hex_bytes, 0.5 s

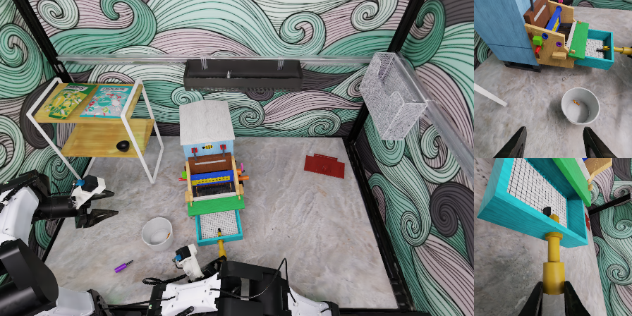R -51 791 278, 41 38 83, 62 -78 5, 21. L -358 666 396, 76 53 39, 40 10 -91, 58. Camera 885, 0 76 65, 100 0 0

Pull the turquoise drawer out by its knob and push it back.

8768178598307C67D5FFF8008008008008008005EC
